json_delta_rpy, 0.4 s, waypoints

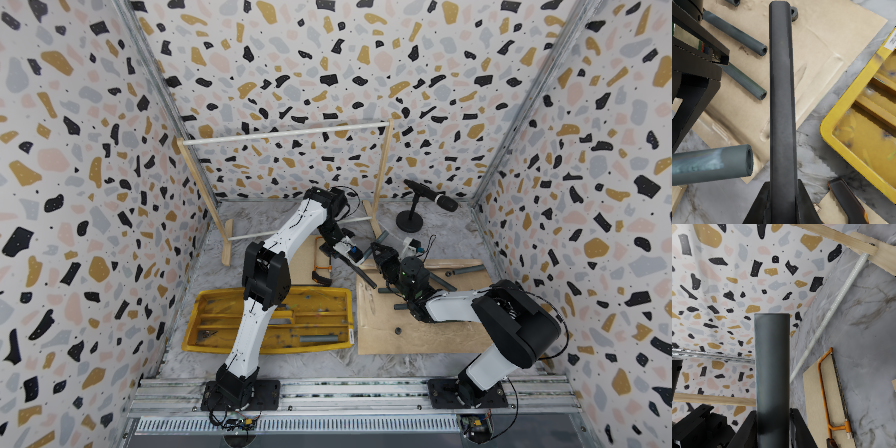R 379 -74 170, 88 45 -14, 0 -29 -96, 18. L 337 10 157, -29 -46 -84, -63 75 -20, 14. Camera -125 66 894, 64 -2 -77, -1 -100 1

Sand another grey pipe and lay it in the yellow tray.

{"right": {"position": {"x": 0.3, "y": 0.8, "z": 0.9}, "rotation": {"roll": -0.3, "pitch": 0.7, "yaw": 1.7}, "grip": 0.00}, "left": {"position": {"x": 7.8, "y": 10.5, "z": -1.1}, "rotation": {"roll": 0.2, "pitch": 0.1, "yaw": 1.6}, "grip": 0.00}}
